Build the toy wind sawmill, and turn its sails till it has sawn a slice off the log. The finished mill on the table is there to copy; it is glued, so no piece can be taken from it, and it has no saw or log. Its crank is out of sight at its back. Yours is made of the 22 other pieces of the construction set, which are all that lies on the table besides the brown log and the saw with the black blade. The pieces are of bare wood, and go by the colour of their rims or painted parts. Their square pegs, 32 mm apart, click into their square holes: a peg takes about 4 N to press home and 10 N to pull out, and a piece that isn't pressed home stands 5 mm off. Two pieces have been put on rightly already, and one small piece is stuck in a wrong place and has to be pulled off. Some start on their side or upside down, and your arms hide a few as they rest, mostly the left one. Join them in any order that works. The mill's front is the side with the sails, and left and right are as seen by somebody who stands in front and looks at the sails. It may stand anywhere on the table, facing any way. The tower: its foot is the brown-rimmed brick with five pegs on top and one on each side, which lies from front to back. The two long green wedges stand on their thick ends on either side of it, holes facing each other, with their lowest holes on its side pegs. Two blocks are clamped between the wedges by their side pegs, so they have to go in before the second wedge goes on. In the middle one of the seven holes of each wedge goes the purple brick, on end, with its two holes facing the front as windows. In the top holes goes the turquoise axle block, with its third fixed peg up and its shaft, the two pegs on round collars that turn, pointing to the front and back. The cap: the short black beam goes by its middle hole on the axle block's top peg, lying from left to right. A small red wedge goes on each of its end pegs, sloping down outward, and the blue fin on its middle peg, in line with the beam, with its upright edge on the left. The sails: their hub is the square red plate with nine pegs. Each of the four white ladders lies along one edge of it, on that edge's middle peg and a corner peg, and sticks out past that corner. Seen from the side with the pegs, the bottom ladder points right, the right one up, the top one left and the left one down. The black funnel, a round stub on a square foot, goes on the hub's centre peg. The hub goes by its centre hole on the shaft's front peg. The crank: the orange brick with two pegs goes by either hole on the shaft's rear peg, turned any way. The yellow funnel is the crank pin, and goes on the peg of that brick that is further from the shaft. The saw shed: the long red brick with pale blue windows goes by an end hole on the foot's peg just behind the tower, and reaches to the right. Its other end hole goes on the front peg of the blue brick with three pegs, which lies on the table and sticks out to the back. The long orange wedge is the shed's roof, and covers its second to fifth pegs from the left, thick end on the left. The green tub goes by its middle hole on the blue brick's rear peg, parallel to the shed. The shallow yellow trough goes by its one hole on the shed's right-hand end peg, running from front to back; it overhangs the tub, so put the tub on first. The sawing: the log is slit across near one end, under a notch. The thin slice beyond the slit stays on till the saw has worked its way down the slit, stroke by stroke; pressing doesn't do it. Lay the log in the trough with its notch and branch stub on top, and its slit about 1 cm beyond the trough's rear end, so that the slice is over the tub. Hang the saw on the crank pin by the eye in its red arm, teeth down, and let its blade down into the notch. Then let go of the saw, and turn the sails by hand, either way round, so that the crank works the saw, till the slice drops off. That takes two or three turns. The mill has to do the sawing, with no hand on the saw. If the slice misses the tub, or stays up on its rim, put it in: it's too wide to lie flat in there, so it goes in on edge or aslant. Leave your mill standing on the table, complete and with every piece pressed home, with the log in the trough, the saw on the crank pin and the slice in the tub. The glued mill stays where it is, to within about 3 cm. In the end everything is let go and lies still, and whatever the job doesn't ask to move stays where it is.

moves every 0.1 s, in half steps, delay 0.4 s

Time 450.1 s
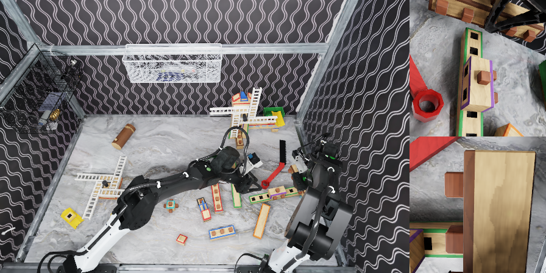C552 R589707353504596527597491520043 L550704350589546495516460410045

L526540505502494492500
L521534508503494495500
L516532510503494497500
L511534511504494499500
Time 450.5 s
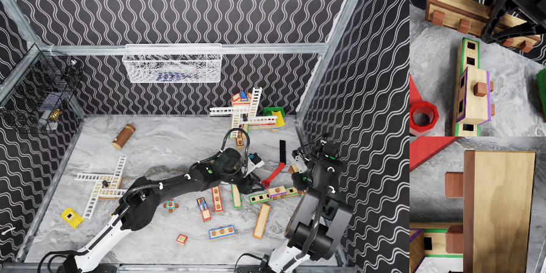C552 R589707353504596527597491520043 L553704350591542496515459410045

L511536511504494499500
L511536511504494499500
L510534509
L507520506
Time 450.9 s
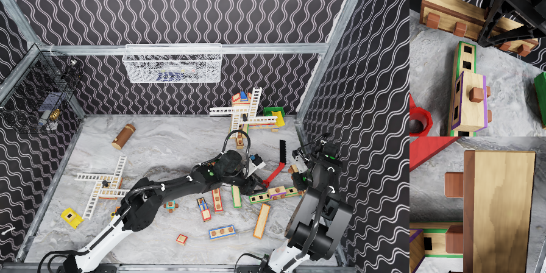C552 R589707353504596527597491520043 L554704350592539496514458410045

L505498503
L505482503
L503480503
L502486501
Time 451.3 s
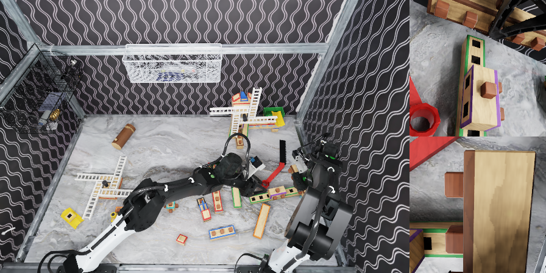C552 R589707353504596527597490520043 L555710350592540498516458411045

L498492499
L499494498
L498494499
L498494499
